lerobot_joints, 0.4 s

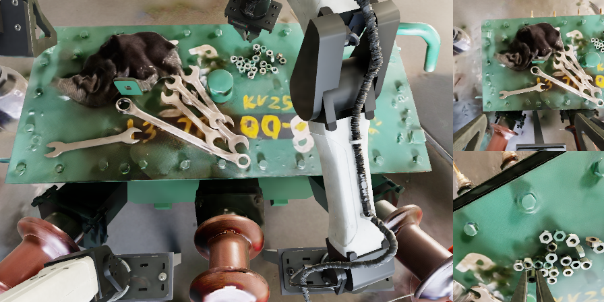R joints 16 148 143 -79 1 40, 499 -67 60, 10 1 -99, -40 -91 -5, 10. L joints 12 78 99 -84 6 12, 279 244 312, 47 -1 -88, -3 -100 0, 94. Camera 51 11 558, 33 -3 -94, -3 -100 2
{"right_j1.pos": 15.9, "right_j2.pos": 148.2, "right_j3.pos": 143.1, "right_j4.pos": -79.2, "right_j5.pos": 1.3, "right_j6.pos": 39.6, "right_grip.pos": 10, "left_j1.pos": 11.7, "left_j2.pos": 77.8, "left_j3.pos": 99.1, "left_j4.pos": -83.9, "left_j5.pos": 6.3, "left_j6.pos": 12.1, "left_grip.pos": 100}

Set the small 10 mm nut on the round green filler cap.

{"right_j1.pos": 15.9, "right_j2.pos": 146.3, "right_j3.pos": 141.0, "right_j4.pos": -77.7, "right_j5.pos": 1.3, "right_j6.pos": 39.6, "right_grip.pos": 5, "left_j1.pos": 11.7, "left_j2.pos": 77.8, "left_j3.pos": 99.1, "left_j4.pos": -83.9, "left_j5.pos": 6.3, "left_j6.pos": 12.1, "left_grip.pos": 100}
